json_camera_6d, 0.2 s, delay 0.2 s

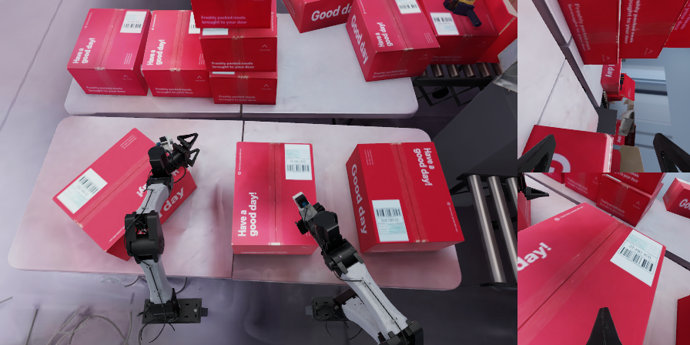R 139 106 1034, -37 -55 75, 85 -53 3, 0. L -250 -115 1214, 61 -62 50, 11 -55 -82, 94. Camera 1248, 1 -42 -91
{"right": {"position": [0.139, 0.106, 1.034], "rotation": [-0.383, -0.646, -0.661, 0.848, -0.530, 0.026], "gripper": 0.000}, "left": {"position": [-0.250, -0.115, 1.214], "rotation": [-0.785, -0.558, 0.269, 0.112, -0.555, -0.825], "gripper": 0.094}}

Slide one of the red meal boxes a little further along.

{"right": {"position": [0.139, 0.106, 1.034], "rotation": [-0.383, -0.645, -0.661, 0.848, -0.529, 0.026], "gripper": 0.000}, "left": {"position": [-0.259, -0.088, 1.211], "rotation": [-0.771, -0.543, 0.334, 0.094, -0.615, -0.783], "gripper": 0.095}}
